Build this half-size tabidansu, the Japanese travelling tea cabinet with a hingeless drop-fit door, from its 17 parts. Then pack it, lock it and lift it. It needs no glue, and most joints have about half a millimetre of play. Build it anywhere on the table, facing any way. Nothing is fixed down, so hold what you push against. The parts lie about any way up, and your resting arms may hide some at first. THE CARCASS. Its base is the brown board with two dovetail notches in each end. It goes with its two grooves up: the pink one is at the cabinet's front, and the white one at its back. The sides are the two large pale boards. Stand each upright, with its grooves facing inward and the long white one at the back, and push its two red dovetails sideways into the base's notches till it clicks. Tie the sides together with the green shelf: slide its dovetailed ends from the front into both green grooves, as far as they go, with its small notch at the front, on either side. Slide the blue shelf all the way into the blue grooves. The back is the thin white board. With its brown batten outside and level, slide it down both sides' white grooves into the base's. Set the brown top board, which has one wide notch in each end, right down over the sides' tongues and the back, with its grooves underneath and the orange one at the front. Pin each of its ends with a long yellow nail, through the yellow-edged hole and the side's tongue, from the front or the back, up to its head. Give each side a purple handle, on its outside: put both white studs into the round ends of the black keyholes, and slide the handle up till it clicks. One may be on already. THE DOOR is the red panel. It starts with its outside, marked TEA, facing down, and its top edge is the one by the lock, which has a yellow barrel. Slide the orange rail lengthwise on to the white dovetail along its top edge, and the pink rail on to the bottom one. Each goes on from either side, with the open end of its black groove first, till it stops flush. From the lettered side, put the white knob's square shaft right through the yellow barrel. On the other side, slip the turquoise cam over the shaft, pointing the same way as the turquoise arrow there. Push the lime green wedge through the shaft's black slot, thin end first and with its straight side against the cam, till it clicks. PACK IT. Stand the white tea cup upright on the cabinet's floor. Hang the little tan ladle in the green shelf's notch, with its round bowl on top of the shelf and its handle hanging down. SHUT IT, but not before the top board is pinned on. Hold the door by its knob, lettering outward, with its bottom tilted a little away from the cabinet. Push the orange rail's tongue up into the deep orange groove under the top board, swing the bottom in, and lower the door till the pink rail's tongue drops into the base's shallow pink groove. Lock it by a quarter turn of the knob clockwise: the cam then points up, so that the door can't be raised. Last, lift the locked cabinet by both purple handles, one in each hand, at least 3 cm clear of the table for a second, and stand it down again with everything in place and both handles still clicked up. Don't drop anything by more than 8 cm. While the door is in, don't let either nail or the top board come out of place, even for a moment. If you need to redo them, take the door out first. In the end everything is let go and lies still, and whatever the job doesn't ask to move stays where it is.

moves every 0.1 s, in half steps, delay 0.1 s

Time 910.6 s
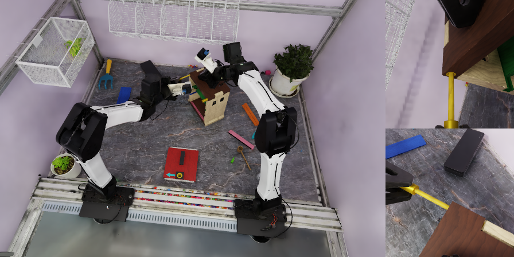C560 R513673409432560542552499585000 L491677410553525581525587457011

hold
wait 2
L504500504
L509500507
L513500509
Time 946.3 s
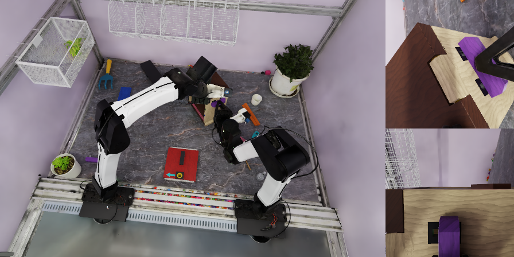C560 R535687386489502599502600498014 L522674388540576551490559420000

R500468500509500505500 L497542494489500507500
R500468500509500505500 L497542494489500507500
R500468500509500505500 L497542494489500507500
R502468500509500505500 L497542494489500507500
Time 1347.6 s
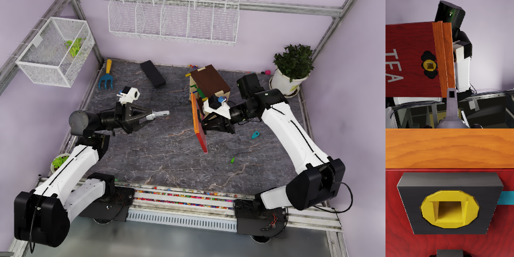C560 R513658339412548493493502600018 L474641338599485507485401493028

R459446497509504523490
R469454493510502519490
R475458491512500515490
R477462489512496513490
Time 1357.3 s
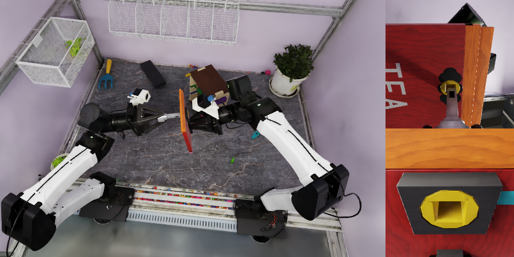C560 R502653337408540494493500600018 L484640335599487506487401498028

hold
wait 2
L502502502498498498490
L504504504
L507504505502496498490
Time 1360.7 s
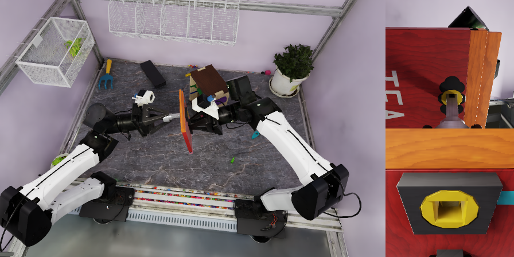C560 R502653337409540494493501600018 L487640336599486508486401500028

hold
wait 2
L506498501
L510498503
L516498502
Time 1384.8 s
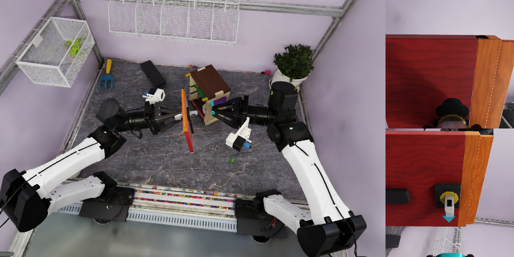C560 R520635338403513518486401498021 L496639337599487508487401500028

R500504502
R500504502
R500504502
hold
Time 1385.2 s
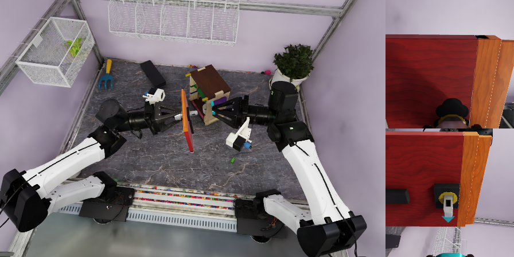C560 R520635338403513518486401499021 L496639337599487508487401500028

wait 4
R494502503
R488504503500504498490
R482506504
R481506506
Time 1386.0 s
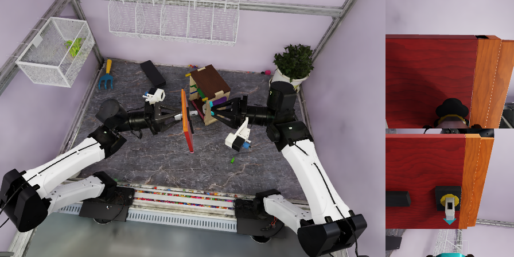C560 R519636337403514518486401500021 L496639337599487508487401500028

R481504508
R479506508
R479510508
R479512510498506500490
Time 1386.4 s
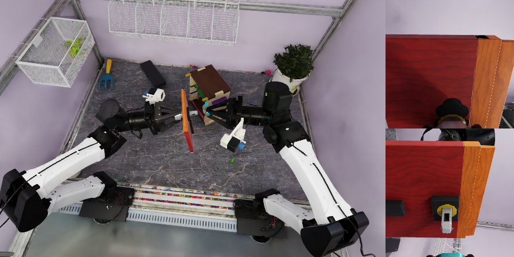C560 R515635337403514517485401498021 L496639337599487508487401500028

R485512512498506500490
R487512512498506500490
R485512510498506500490
R485512510
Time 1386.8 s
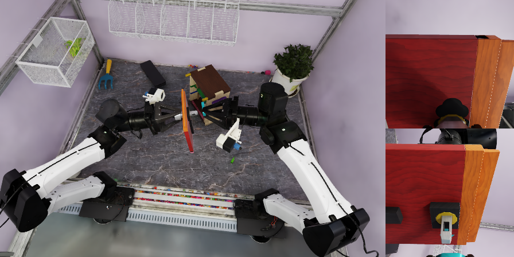C560 R513636337403515518485401499021 L496639337599487508487401500028

R489512509
R493510511
R495510509
R495510507
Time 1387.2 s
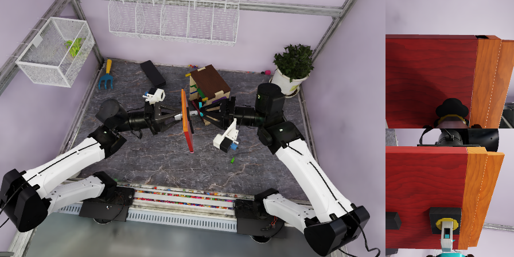C560 R511636337403515518485401499021 L496639337599487508487401500028

R495510507
R493510507
R495510507
R497510508
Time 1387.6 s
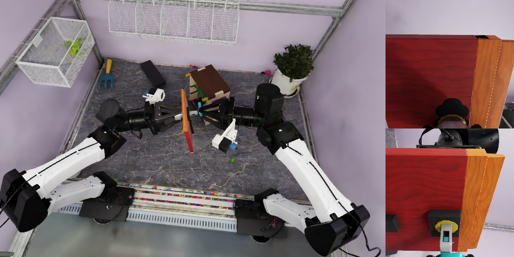C560 R510636337403515518485401499021 L496639337599487508487401500028

R499510508
R499510508
R499510508
R499508506
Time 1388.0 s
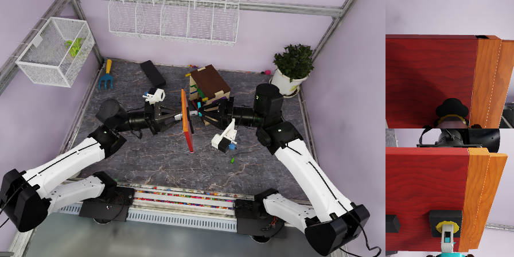C560 R510636337403515519485401499021 L496639337599487508487401500028

R498504504
hold
hold
hold
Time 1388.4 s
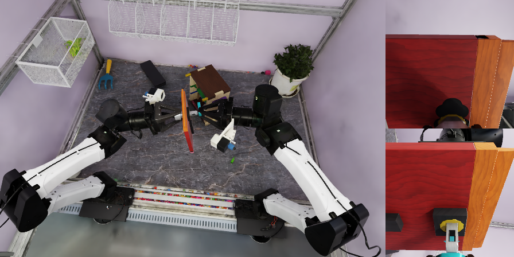C560 R510637338403515520485401500021 L496639337599487508487401500028

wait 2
R498500498
hold
R496500498
hold
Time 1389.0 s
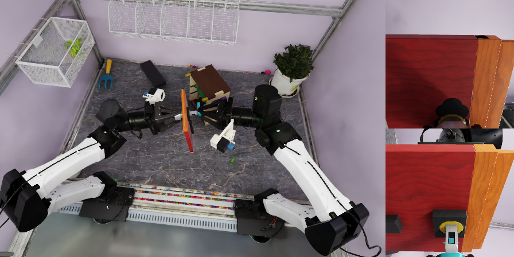C560 R510637338403515520485401500021 L496639337599487508487401500028

R496500498496500500490
R496498498490502499490
R496498498492502501490
R496496500496502500490
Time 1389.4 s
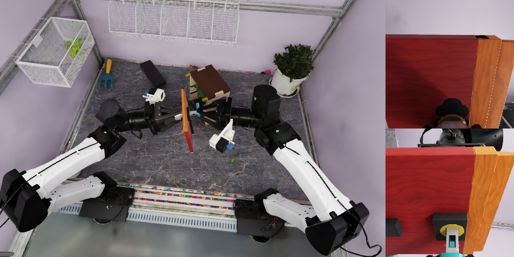C560 R509637338403515520485401502021 L496639337599487508487401500028

R498498502504500500490
R498498504510498501490
R498500502514498500490
R500502498514498500490
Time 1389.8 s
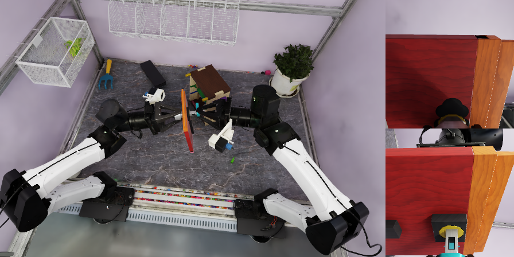C560 R508637338403515520485401501021 L496639337599487509487401500028

R498502496508498499490
R495504494500500498490
R494502497494500499490
R494502499488502497490
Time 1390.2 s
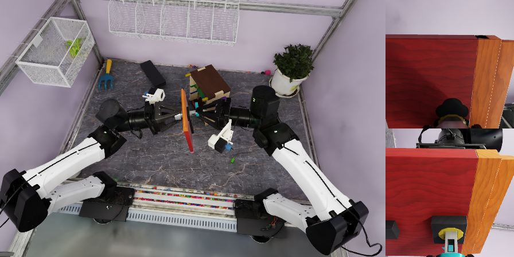C560 R508637338403514520486401498021 L496639337599487509487401500028

R494502503488502497490
R494500505490502497490
R494500501498502498490
R496498498504500500490
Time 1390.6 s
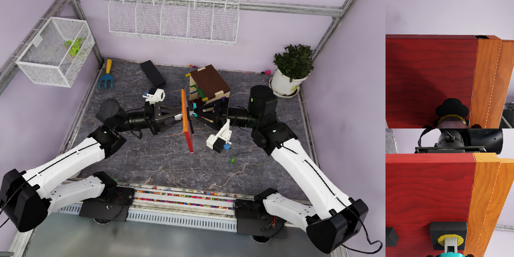C560 R507638337403514519486401501021 L496639337599487508487401500028

R496500500
R498502500502502500490
hold
hold
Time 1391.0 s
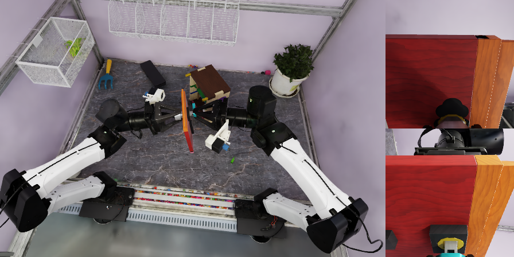C560 R506638337403514519486401500021 L496639337599487508487401500028

hold
hold
R496500500
R492502499
R490502499
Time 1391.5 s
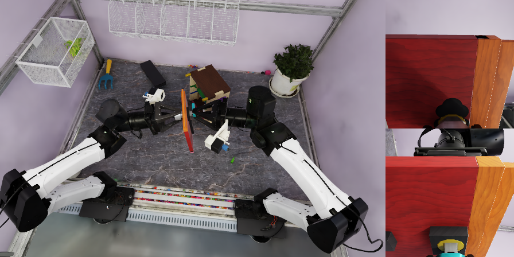C560 R505638337403514519485401500021 L496639337599487508487401500028

R488502499
R488502501
R486502502
R490502503
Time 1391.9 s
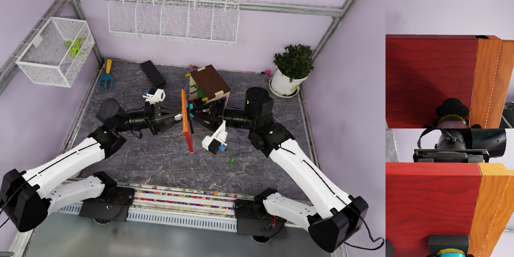C560 R504638337403515520485401500021 L496639337599487508487401500028

R494502503
R494502503
R494500501
R494502501
R494502501
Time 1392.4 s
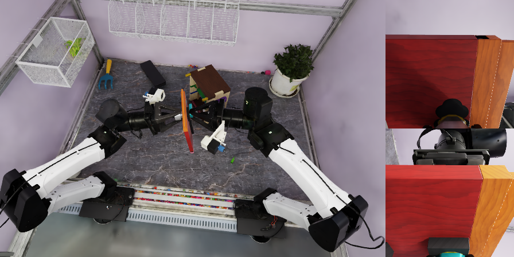C560 R503638337403514520485401500021 L496639337599487508487401500028

R496502500
R496502500
R496502498
hold
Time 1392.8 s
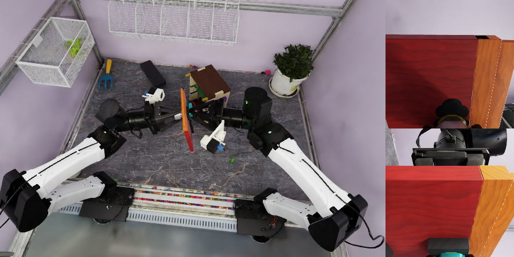C560 R503638338403514521485401500021 L496639338599487509486401500028

R498502498
R498502496
R498502496498498498530
R498502496498498498530
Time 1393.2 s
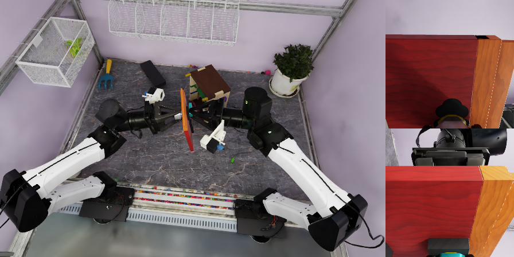C560 R503638338403514521485401500023 L496639338599486509486401500028

R498502496498498500525
R504496498
R506494499
R506494499
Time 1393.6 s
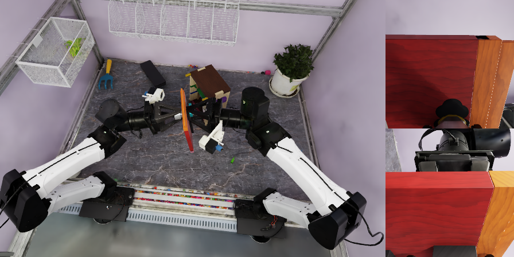C560 R502639337403515520485401501050 L496639338599486509486401500028

R506494499
R506494497
R504494496
R504496496
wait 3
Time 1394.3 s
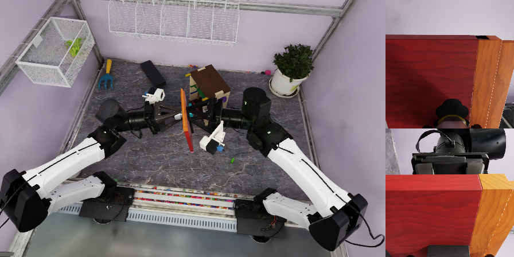C560 R502638337403514519486401500050 L496639337599486509486401500028

hold
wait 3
R508502497500498498500
R515502492498496498500
R523504485498494496500
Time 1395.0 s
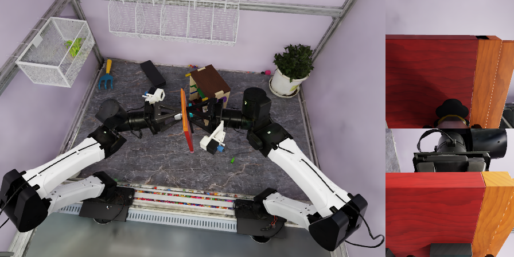C560 R503638337403514520485401501050 L496639337599486509486401500028

R526504479498490496500
R528498483496494500500
R529490491494498503500
R532492502493514507500
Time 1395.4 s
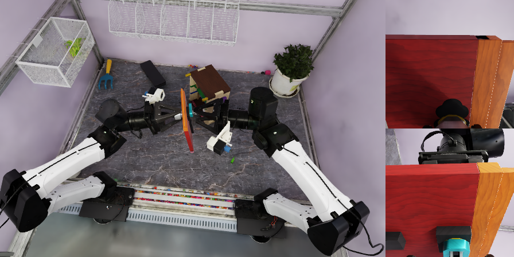C560 R508638336403515518485401502050 L496639337599486509486401500028

R538500512489526511500
R536512514482536516500
R532514519480542518500
R528518517477544525475
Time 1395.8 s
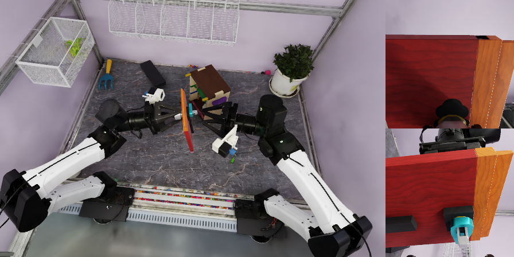C560 R513640335405512528491401510050 L496639337599486509486401500028

R526520517475546529475
R524520513476546533486
R526516513476548535500
R528514517476550535500
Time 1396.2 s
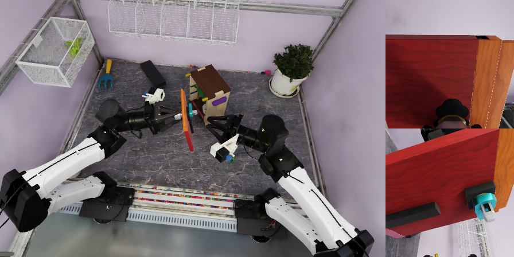C560 R517647335411507545505403525025 L496639337599486509486401500028

R532516519476550535500
R535520522474552535500
R537524522474554535500
R539526522474554535500
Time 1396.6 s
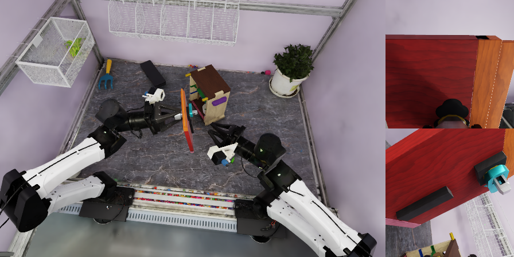C560 R520653334421503561523409535025 L496639337599486509486401500028

R543526521474556535500
R547530523474558535500
R549534521472558533500
R552544518471560529500
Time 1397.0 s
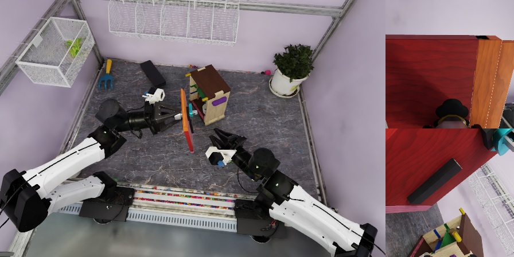C560 R523661333434503575542419541025 L496639337599486509486401500028

R554548516471560525500
R552552512470558523500
R551554508470558523500
R549554505471556525500
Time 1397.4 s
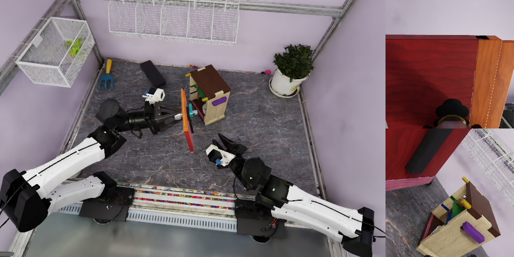C560 R527669333451509587560431541025 L496639337599486509486401500028

R547554503473556525500
R546552501475554527500
R546550497475554527500
R544544495479552527500
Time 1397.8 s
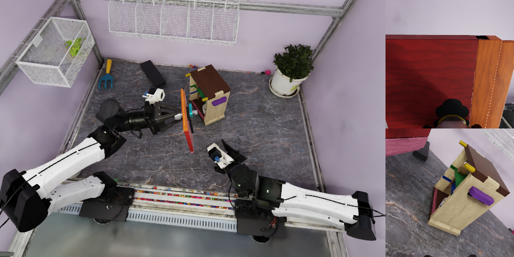C560 R531678332469520593574444536025 L496639337599487509486401500028

R542534493481550526500
R538524494483550530500
R535522492483548530500
R535526492481548532500
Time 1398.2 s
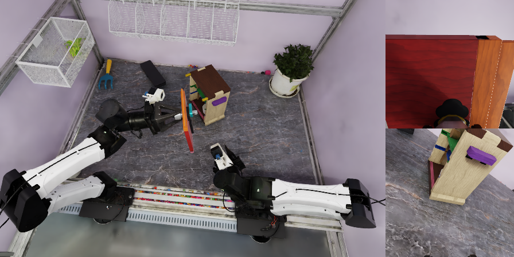C560 R534687331486531594586456527025 L496639337599487509486401500028

R537530490481548532500
R539528490481550530500
R539526488481550530500
R535530486479548529500
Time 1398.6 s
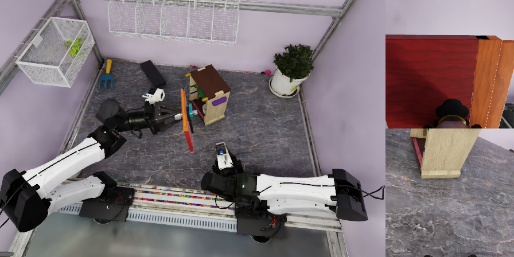C560 R538693329503542591595471510025 L496639337599487509486401500028

R535536486477548527500
R528540485474546523500
R522544483472546523500
R516542484472544523500
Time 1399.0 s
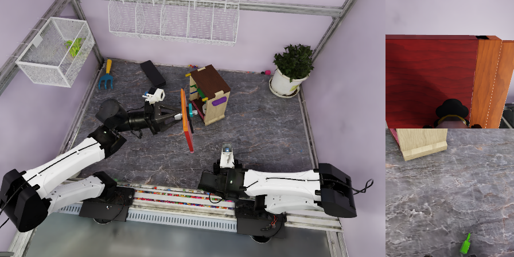C560 R541700327515555582599486491025 L496639337599487509486401500028

R514540484473542525500
R511538487475542525500
R507536489477538525500
R505526491484526516500
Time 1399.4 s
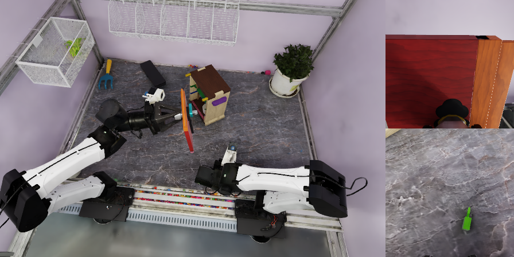C560 R543707326523569569595498470025 L496639337599487509486401500028

R506520495487522510500
R508516499489518505500
R512514501490516503500
R508508501494510501500
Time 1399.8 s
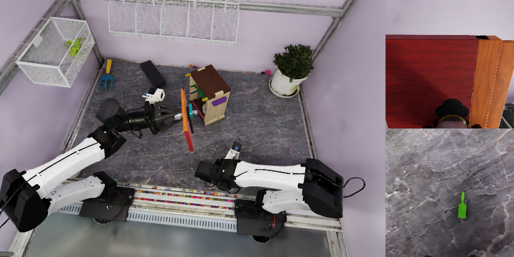C560 R544712325525576559591503458025 L496639337599487509486401500028

R510504501494508497500
R514504502495508494500
R521506504495508492500
R519504504497506490500
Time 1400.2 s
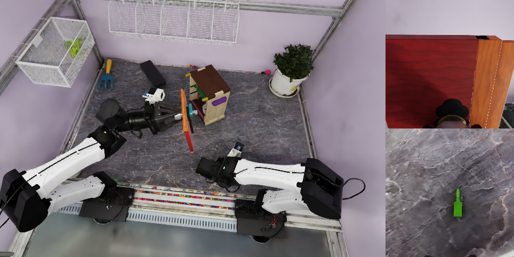C560 R545713325526579555588504452025 L496639337599487509486401500028

R514502502497502490500
R512500501499500490500
R510498501499498490500
R510498501501498490500
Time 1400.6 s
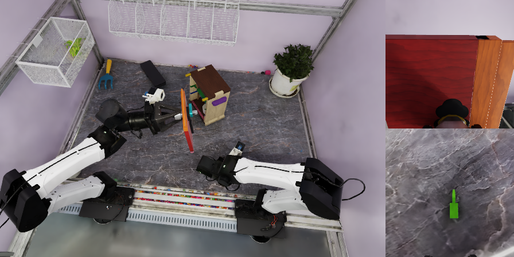C560 R546714325527580553586504450025 L496639337599487509486401500028

R510496501501498490500
R510496501501498490500
R508496503501498490500
R508494503501498492500
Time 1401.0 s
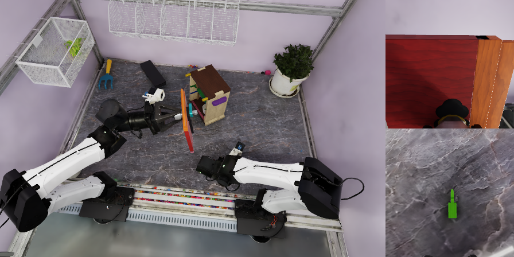C560 R546714325528580553587502450025 L496639337599487509486401500028

R504492504501498494500
R502492504
R498494504
R498496502
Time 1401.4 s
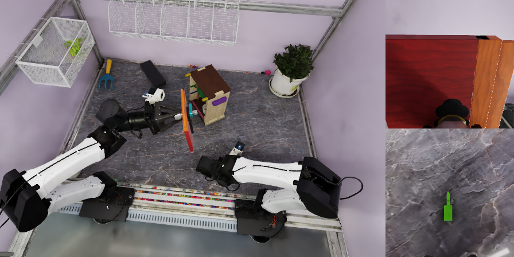C560 R547714325530579553587500450025 L496639337599487509486401500028

hold
hold
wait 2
R503512510
R508524519
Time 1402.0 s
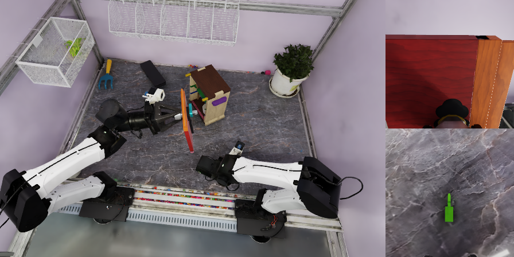C560 R547714325531579553587499451025 L496639337599487509486401500028

R511536525502502502500
R511546525
R507546525
R503538526502498504500
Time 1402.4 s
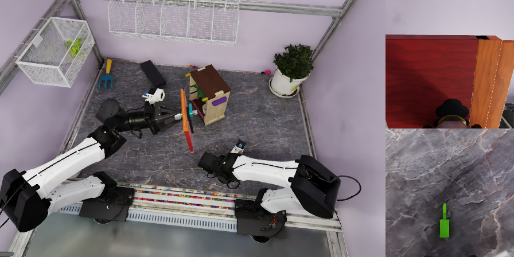C560 R550718328533579552586498449025 L496639337599487509486401500028

R498532522503496506500
R496522517503496506500
R497522512503496506500
R497522510
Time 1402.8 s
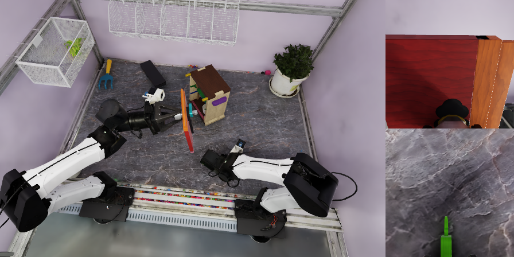C560 R551721331532579553586499449025 L496639337599487509486401500028

R501524510
R501524510
R501524510
R501522506
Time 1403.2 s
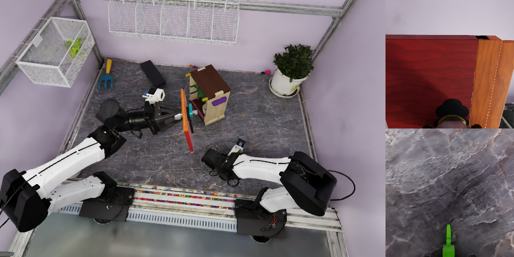C560 R552723333532578553586499450025 L496639337599487509486401500028

R498516502
R496512500
R496512498
R498512498
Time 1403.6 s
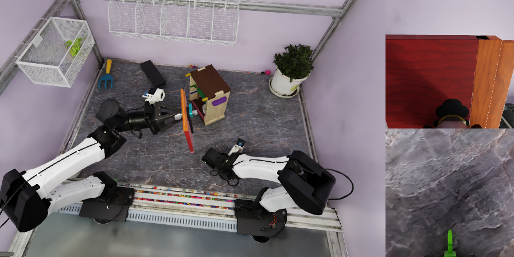C560 R552724334531578554587499450025 L496639337599487509486401500028

R500512496
R500510496
R498508496
R496504498
